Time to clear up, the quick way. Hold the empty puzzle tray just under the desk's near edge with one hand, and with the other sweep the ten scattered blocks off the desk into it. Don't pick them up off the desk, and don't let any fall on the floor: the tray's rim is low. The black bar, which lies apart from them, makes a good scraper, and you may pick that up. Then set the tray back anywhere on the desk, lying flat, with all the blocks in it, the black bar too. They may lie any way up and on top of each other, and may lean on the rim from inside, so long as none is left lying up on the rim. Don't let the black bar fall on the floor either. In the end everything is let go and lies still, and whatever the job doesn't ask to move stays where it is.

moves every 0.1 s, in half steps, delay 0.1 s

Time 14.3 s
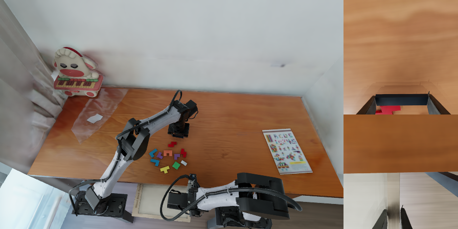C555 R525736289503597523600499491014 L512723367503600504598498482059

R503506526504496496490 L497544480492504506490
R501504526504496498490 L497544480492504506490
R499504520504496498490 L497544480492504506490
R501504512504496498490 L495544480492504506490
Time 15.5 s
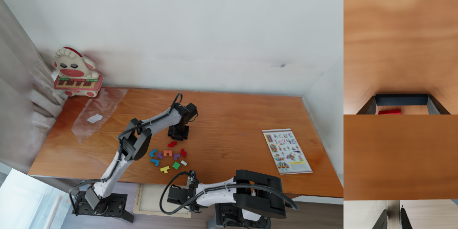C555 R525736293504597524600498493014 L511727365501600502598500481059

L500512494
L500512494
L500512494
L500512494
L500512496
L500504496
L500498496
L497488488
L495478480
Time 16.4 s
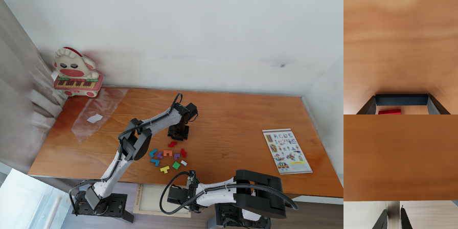C555 R525736293504597525600498493014 L511727365500600502598500481059

L486470457
L478462435
L474464421
L472466423
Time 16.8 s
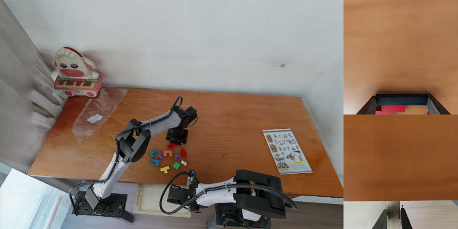C555 R525736293504597525600498493014 L508726357497600499598502479059

L470468424504496496490
L470470424504494496490
L470470424506494494490
L470470424506494494490
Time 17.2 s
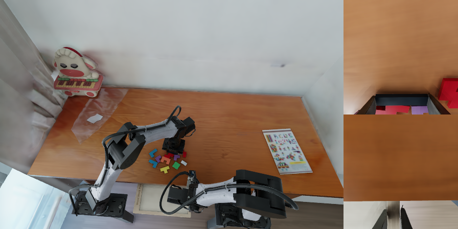C555 R525736293504597525600498493014 L503726343497600499597503478059

L470472424504494494490
L472472425504492494490
L472474425504492494490
L472474425506492494490
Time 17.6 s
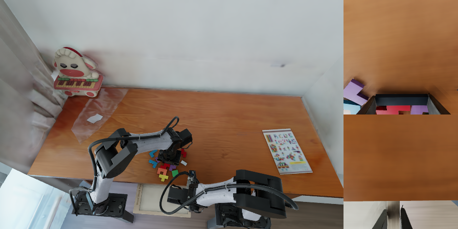C555 R525736293504597525600498493014 L498726329496600499597504477059

L472476425506492492490
L472476425506492492490
L472478425504492492490
L474478427504492492490
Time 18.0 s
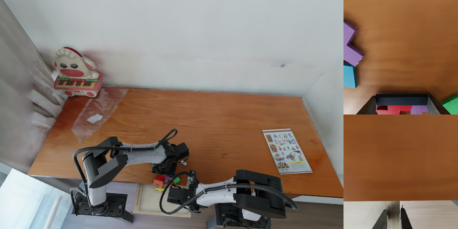C555 R525736293504597525600498493014 L493726315496600499597504476059

L478478435504490492490
L481480443504490492490
L492466468503490490490
L499454488503490490490
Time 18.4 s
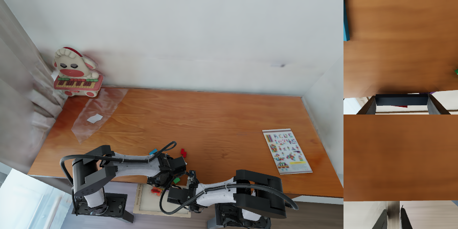C555 R525736293504597525600498493014 L488726303495600499597505476059

L511434519505490486490
L516420535505490486490
L522428565507484482490
L519440591509478479490
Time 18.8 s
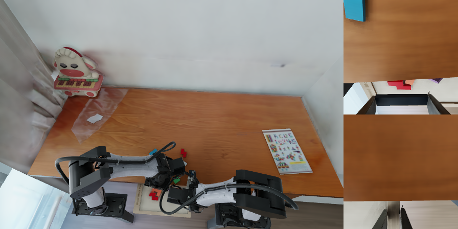C555 R525736293504597525600498493014 L486722303492600498598507479059

L505452594509478483490
L501458594509480487490
L499464596507480490490
L497470594507480490490
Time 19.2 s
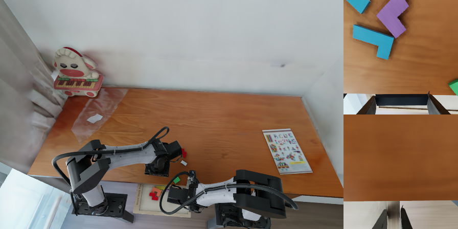C555 R525736293504597525600498493014 L486719316496600498600504492059

L493472597508480492490
L491470599508480492490
L493468597508480492490
L491468599510480491490
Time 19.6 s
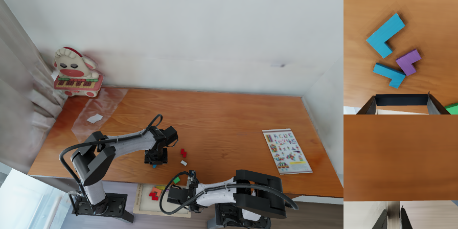C555 R525736293504597525600498493014 L483719329496600497600504504059

L491468599510480493490
L489468597510480493490
L487470599510478493490
L485470601510478493490
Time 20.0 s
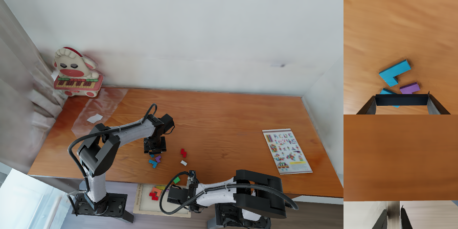C555 R525736293504597525600498493014 L481719343497600497599503515059

L487470595510478493490
L490488573510484493490
L493502552510488495490
L496500536508492496490
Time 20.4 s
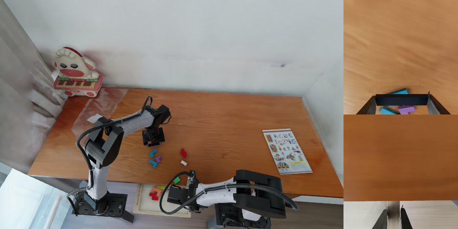C555 R525736293504597525600498493014 L479721353497600497597504525059

L498500532510494495490
L500496530512494493490
L497498526510496493490
L491502517506494498490
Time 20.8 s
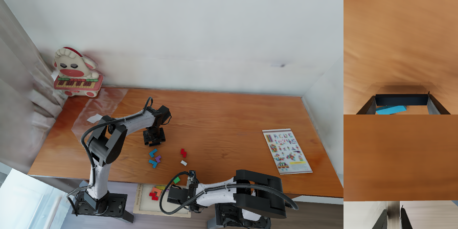C555 R525736293504597525600498493014 L480724356498600498597502525059

L487504513504494498490
L489500513506496498490
L489498513506496498490
L489502513506496498490
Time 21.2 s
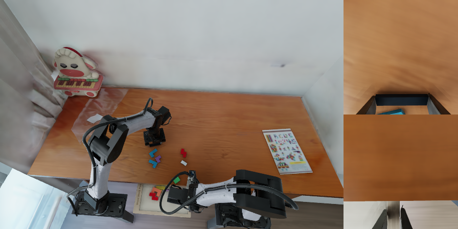C555 R525736293504597525600498493014 L480726356498600498597502525059

L487506511506496500490
L484510509504496500490
L482508507
L482508505
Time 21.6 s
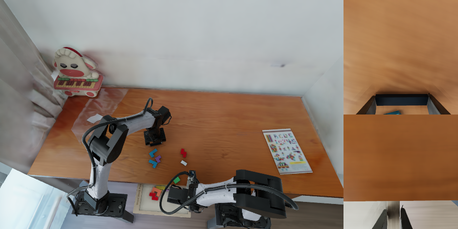C555 R525736293504597525600498493014 L481726357500600499597500525059

L482508505
L482508505
L482508505
L482508505
L482508505
L482508505
L482508505
L482508505
L482508505
L482508505
L482508505
L488504501
L496498496
L495492486
L495484480502494502490
L496478458502494502490
L501472440
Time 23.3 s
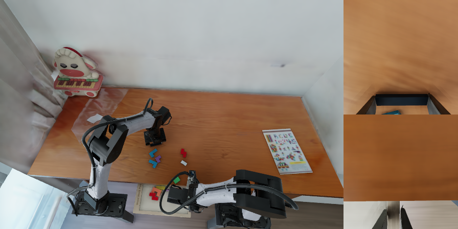C555 R525736293504597525600498493014 L481726355500600499596500526059

L504474426
L506476424506496498490
L506476424506494498490
L508478425508492496490
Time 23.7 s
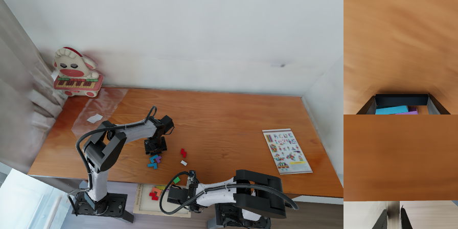C555 R525736293504597525600498493014 L482726342497600497597503524059

L508478425508490496490
L508478423506490496490
L508480425506490496490
L510480427508490494490
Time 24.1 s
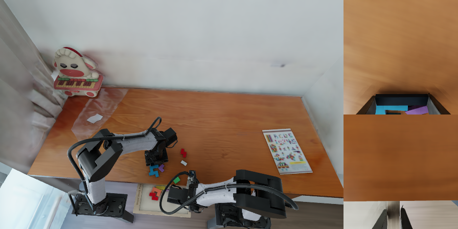C555 R525736293504597525600498493014 L483726328496600498597504524059

L510480425506490494490
L512480423506490494490
L512480425506488492490
L512482425506488492490
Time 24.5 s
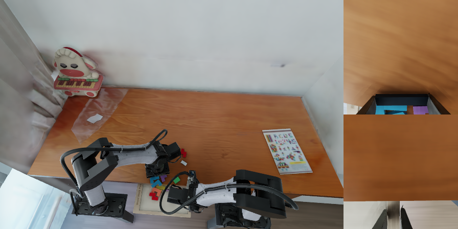C555 R525736293504597525600498493014 L485726314495600500597505523059

L510482433504488492490
L511482441503488490490
L508470466503488490490
L505456484501488490490
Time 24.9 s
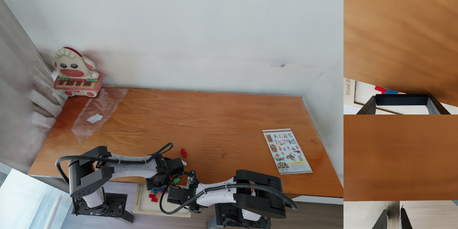C555 R525736293503597525600498493014 L486726302495600501597505523059

L501438512503492490490
L498420532503496488490
L487428551505506482490
L471444564507514480490
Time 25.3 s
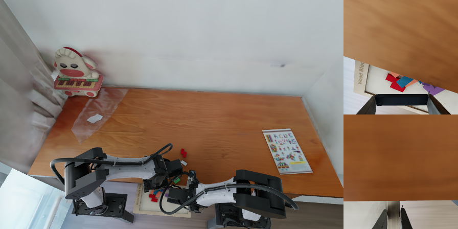C555 R525736293503597525600498493014 L483722301491600498596509525059

L453460561507520484490
L433474554505526490490
L427478554506528492490
L427478554506530492490
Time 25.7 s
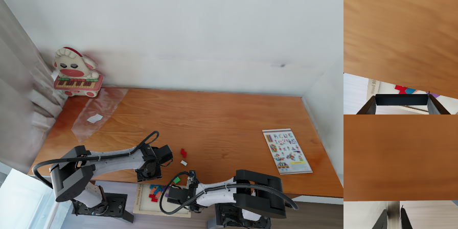C555 R525736293503597525600498493014 L475719310496600499598504519059

L431478550506532492490
L436480545508530492490
L446482539508528494490
L456482534508524494490
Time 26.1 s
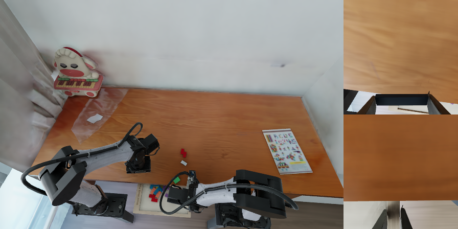C555 R525736293503597525600498493014 L464719318497600498600503508059

L465482528508520494490
L469480524508516494490
L475480521510512493490
L477480519510510493490
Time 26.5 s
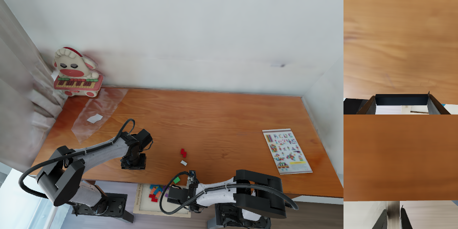C555 R525736293503597525600498493014 L459719321498600497600502499059

L479480517510508493490
L479480517510506493490
L479480517510504495490
L481482517510504495490
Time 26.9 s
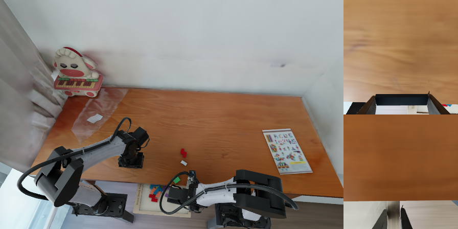C555 R525736293503597524600498493014 L456719323498600497600502494059

L485482515510502495490
L489482513510500495490
L491480511510500495490
L492480508510498495490
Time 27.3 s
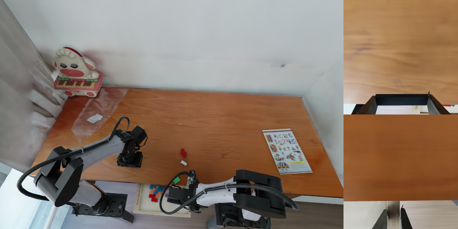C555 R525736293503597524600498493014 L455719324498600497600501492059

L493480510510498495490
L492482508510496495490
L494484508508498498490
L496492504
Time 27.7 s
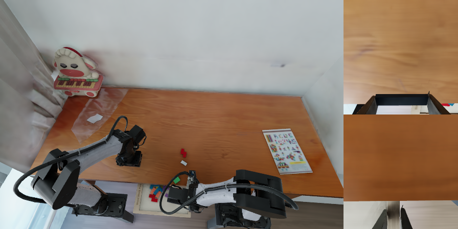C555 R525736293503597524600498493014 L455717325500600500600500492059

L496496502
L496498502
hold
hold
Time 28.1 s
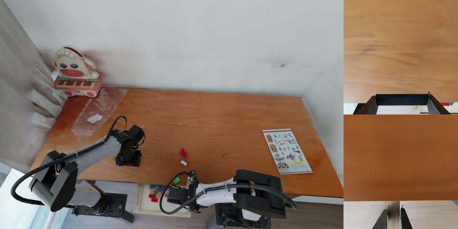C555 R525736293503597524600498493014 L454716325500600501600500493059

hold
hold
R522500499 L526500509500504500490
R544500496 L551502517502508498490
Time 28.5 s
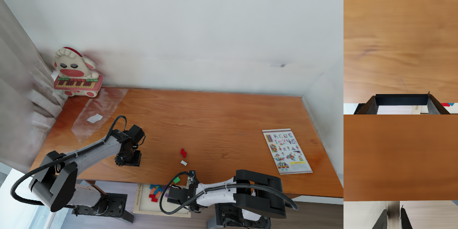C555 R526736293504597524600498493014 L454716325500600501600500493059

R556498495 L578502530502512498490
R546492498 L594498539504512496490
R532492500 L588496539506508496490
R532492500 L588496537506508496490
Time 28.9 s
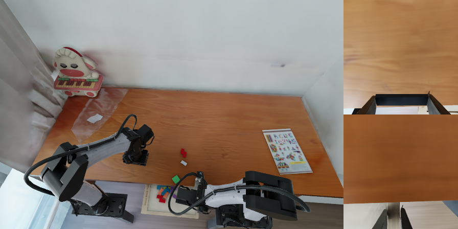C555 R535737292506597524600496492014 L463717327499600500599501485059

R534494498 L592498539506508496490
R530494498 L586498537506508496490
R516496499 L588500537506508496490
R504496500 L594500537508510496490
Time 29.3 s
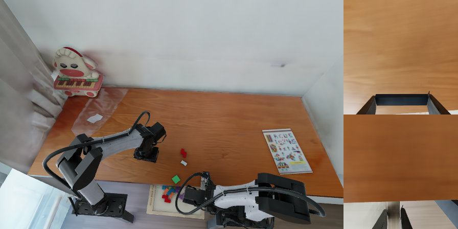C555 R541737292505597524600497492014 L474718332499600501598501479059

L588502533506508496490
L588502531506510496490
L590502535506510496490
L586502529504510496490
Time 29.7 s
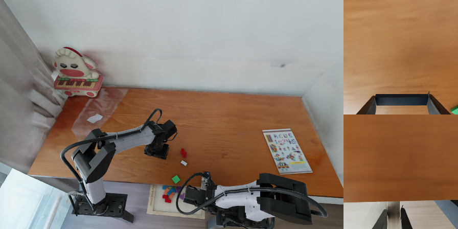C555 R542737292504597525600498492014 L487718337501600504596500473059

L586504527504512498490
L590506527502512500490
L585506525504512498490
L587508525504514498490
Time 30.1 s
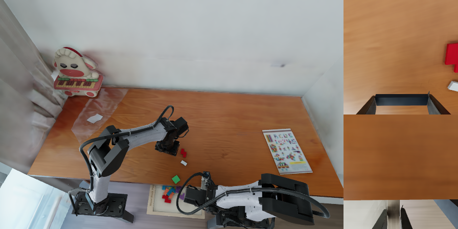C555 R541736292503597525600499493014 L499718342502600505595500468059

L588506527504514498490
L585508525504514498490
L585510523504516498490
L589510523504516498490
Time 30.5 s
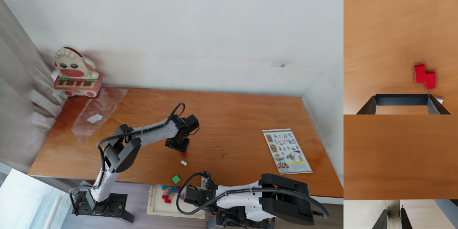C555 R541736292503597525600499493014 L511718347503600507593500463059

L585510523504516498490
L579512520502514498490
L571512516502514500490
L561512513502512498490
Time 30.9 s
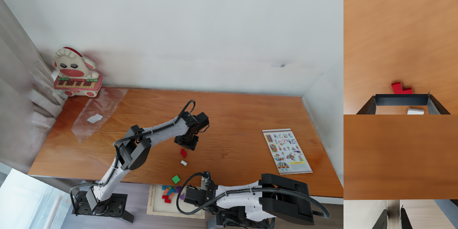C555 R541736292503597525600499493014 L522718351503600507590500457059

L542526504502508498490
L528534499502506498490
L520538495
L516542493
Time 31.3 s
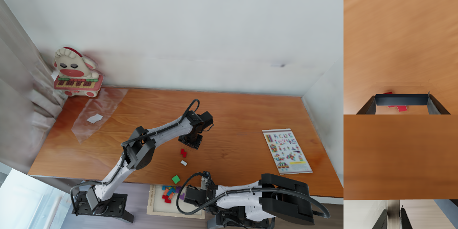C555 R541736292503597525600499493014 L526719353505600508589499454059

L509548487
L509548487496504504490
L509544487
L509544487
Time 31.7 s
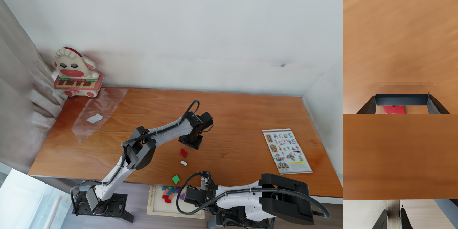C555 R541736292503597525600499493014 L527721353505599509589499454059

L509544487
L509544487
L509540487
L509536487
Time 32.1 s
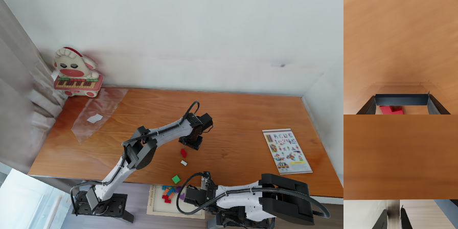C555 R541736292503597525600499493014 L527723353505599509589499454059

L509534487
L509532487
L509532487
L507526490
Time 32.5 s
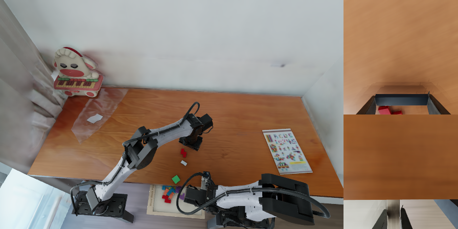C555 R541736292503597525600499493014 L527725353505600508589500454059

L506514492
L504508496
L504508496
L504508496
L504508496
L504508496
L504508496
L504508496
L504508496
L504508496
L504508496
L502502496
L502498496
L499490488
L495482480
L484474459
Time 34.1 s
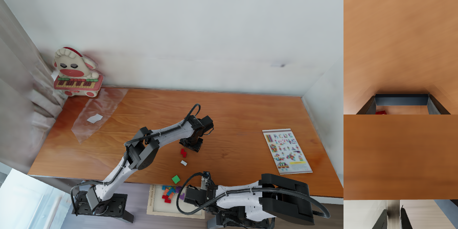C555 R541736292503597525600499493014 L527727352504600508588500453059

L473466437496500502490
L464468424
L464470424
L462470424498494498490
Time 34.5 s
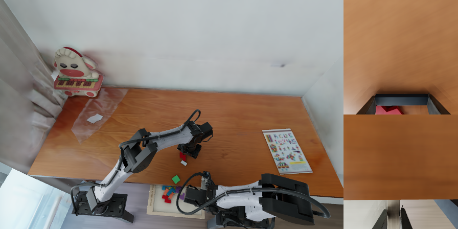C555 R541736292503597525600499493014 L523726342502600506587502451059

L460472424496494498490
L462472426498494496490
L462472426498494496490
L462474424496492496490
